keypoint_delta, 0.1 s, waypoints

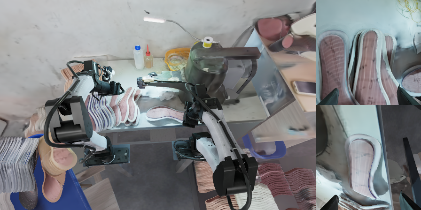R 137 741 352, -23 94 27, -17 23 -96, 75. L -223 720 488, 40 85 35, 92 -37 -14, 71. Camera 838, 0 87 49, 100 0 0

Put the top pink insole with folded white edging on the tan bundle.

R499496501503499505501501497 L504515502496503496504500493
